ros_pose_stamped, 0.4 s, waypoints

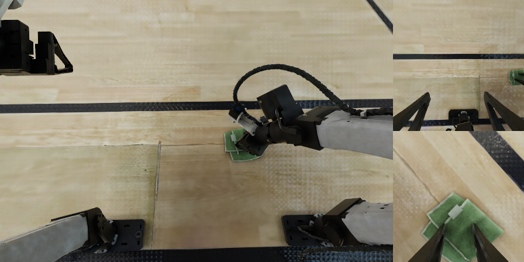R 255 -107 23, 27 36 -89, 77 -64 -3, 48. L 274 320 312, 47 -1 -88, 0 -100 2, 93. Camera 17 49 551, 46 -2 -89, -2 -100 1
right_pose: {position: {x: 0.2553, y: -0.1074, z: 0.0225}, orientation: {x: -0.883, y: -0.408, z: -0.202, w: 0.112}}
right_gripper: {position: 0.0479}
left_pose: {position: {x: 0.2736, y: 0.3203, z: 0.3121}, orientation: {x: 0.970, y: 0.001, z: 0.243, w: 0.008}}
left_gripper: {position: 0.0932}

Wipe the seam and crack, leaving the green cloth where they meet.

right_pose: {position: {x: 0.2340, y: -0.2196, z: 0.0073}, orientation: {x: -0.865, y: -0.420, z: -0.236, w: 0.137}}
right_gripper: {position: 0.0481}
left_pose: {position: {x: 0.2735, y: 0.3202, z: 0.3122}, orientation: {x: 0.970, y: 0.001, z: 0.243, w: 0.008}}
